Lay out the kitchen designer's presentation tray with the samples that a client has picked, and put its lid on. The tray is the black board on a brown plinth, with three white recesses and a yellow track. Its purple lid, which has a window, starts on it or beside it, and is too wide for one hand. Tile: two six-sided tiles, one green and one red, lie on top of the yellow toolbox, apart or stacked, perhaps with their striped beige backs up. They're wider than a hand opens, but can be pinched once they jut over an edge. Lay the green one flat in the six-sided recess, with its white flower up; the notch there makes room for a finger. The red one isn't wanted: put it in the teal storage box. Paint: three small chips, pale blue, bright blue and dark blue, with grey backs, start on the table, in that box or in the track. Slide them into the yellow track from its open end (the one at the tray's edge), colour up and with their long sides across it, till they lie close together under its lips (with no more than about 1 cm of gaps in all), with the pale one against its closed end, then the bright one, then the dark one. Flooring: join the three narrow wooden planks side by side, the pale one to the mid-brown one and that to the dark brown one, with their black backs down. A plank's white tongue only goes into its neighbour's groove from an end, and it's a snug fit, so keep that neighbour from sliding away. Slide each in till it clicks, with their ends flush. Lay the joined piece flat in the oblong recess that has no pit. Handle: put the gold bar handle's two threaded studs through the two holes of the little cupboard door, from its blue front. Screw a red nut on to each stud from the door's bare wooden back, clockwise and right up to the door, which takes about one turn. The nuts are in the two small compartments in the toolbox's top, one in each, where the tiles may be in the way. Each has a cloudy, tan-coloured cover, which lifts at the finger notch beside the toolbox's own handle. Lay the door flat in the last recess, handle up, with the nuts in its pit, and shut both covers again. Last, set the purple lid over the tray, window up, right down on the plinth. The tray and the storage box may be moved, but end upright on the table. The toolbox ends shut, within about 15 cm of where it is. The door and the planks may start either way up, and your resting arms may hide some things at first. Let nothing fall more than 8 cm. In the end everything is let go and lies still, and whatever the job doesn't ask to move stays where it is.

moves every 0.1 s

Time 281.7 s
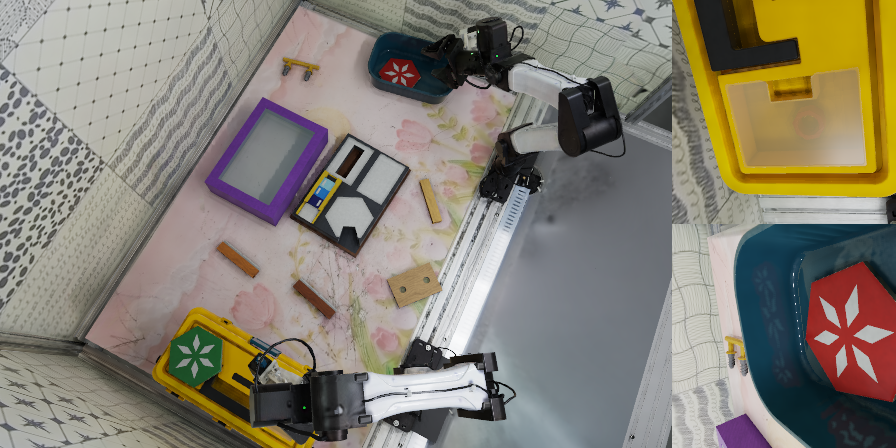C572 R552765448427554543546584473069 L478729238473595486560528575000

hold
hold
R487499481499496502500 L482501506500507503500
R474497463498491504500 L465502512500515506500
R465497447498487506496 L449502517500522508500
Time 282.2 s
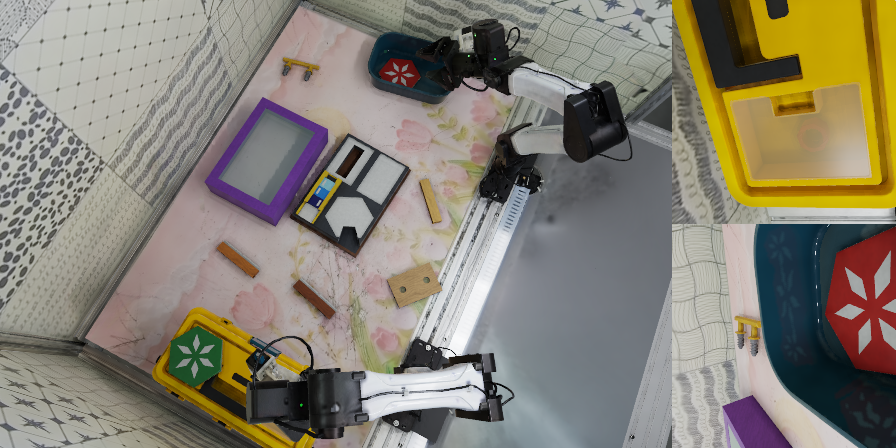C572 R546761441422550538545587479069 L474730239471595487565529570000

R466504442495487506500 L439503519500525509500
R468508444494489505494 L435500520500527511500
R467506447494490505500 L435496521501527513500
R467503449496491506495 L435494522501528514500
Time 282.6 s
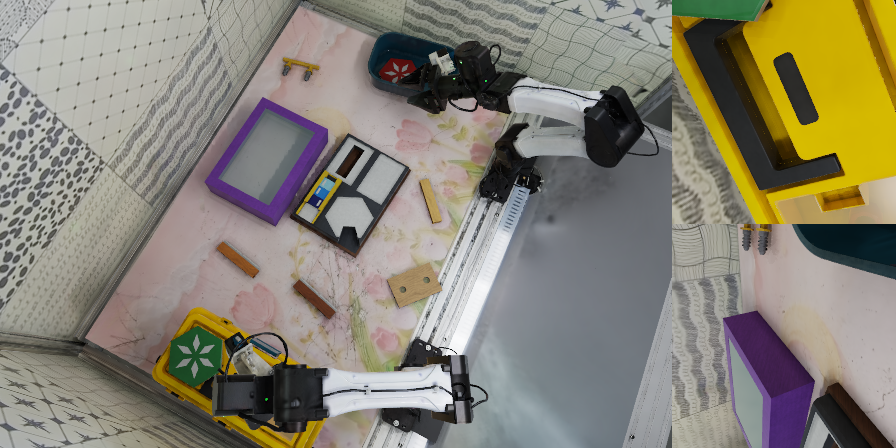C572 R536760422414546520544588485063 L459732243465593494577532556000

R467501452496492506500 L435494523501528514500
R467500453497493507500 L435495524501529514500
R466499455497493507500 L435495524501529514500
R465500455497493507494 L436495524501529514500
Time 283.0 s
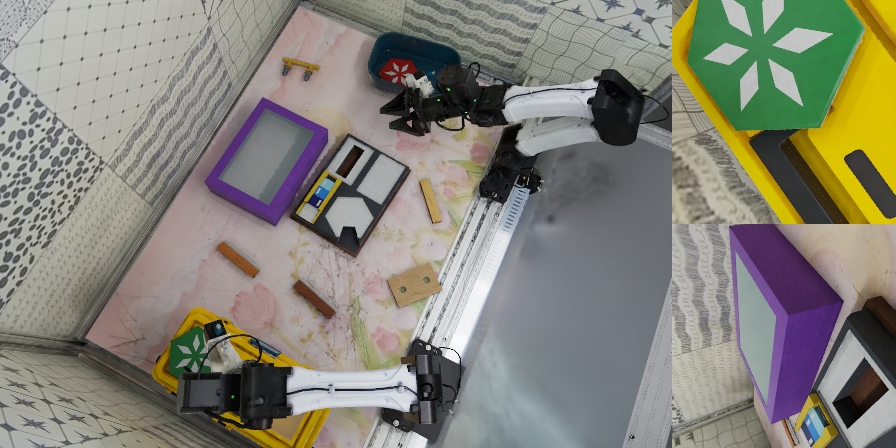C572 R523759400409541501541591491059 L440733249455589506585541532000

R465499455497493507494 L436494524501530514500
R463495455497492508494 L438495525501530514500
R460489455497492510500 L439496526501530513500
R457483455498492512500 L457496520501522510500
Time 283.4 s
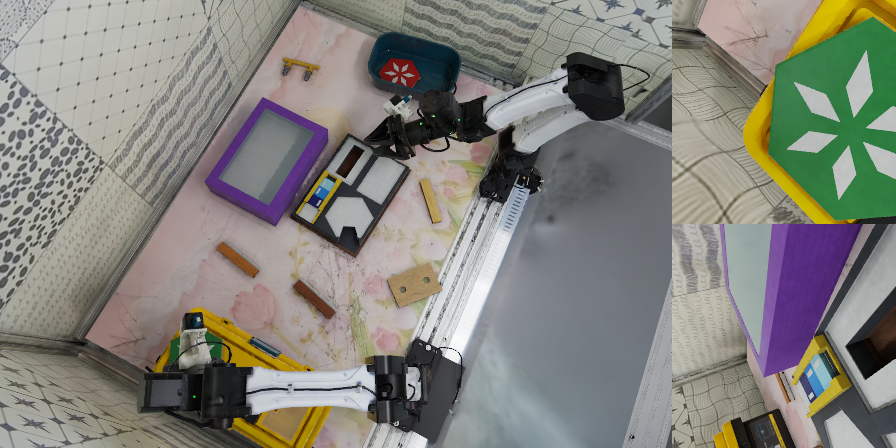C572 R513761382409539486540592494053 L422733255450585518586549510000

R456480453498491513500 L475496514502515507500
R457481452497490513495 L490496509502509504500
R458482451497490512495 L493495507502506504500
R459484449497489512494 L493495505502504503500
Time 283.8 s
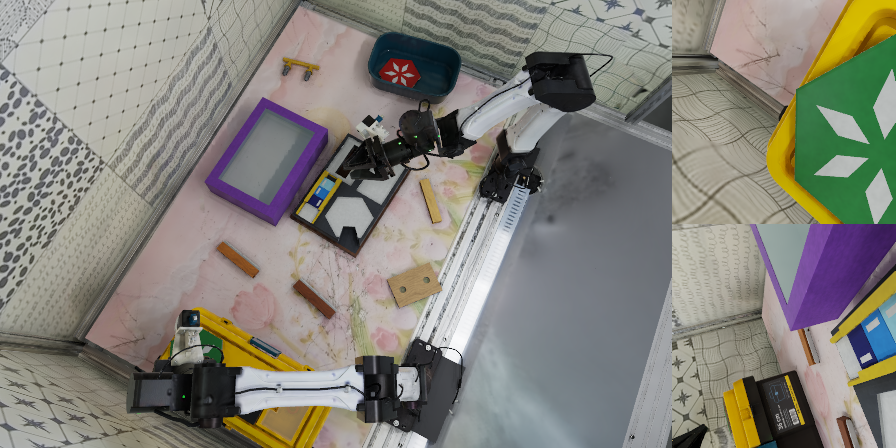C572 R502758366409531473533594497049 L419733256449583522586552503000

R460485448497488511500 L493496505502503503500
R460487447497488511495 L493497504502502503500
R461489446497487510500 L495500502
R463491444497485509500 L497502501
